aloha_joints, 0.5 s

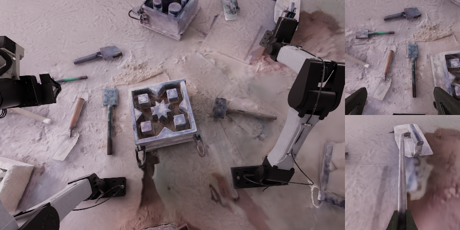R joints -12 136 96 3 16 11, 601 -481 83, 69 -42 -59, -51 -86 2, 12. L joints 14 78 101 -84 6 10, 278 360 348, 49 1 -87, 3 -100 1, 92. Camera 60 26 773, 28 -2 -96, -7 -100 0
[0.242, 1.353, 1.755, -1.466, 0.112, 0.182, 1.00, -0.203, 2.371, 1.671, 0.046, 0.275, 0.186, 0.13]

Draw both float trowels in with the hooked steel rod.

[0.242, 1.353, 1.755, -1.466, 0.112, 0.182, 1.00, -0.208, 2.476, 1.694, 0.132, 0.261, 0.181, 0.00]
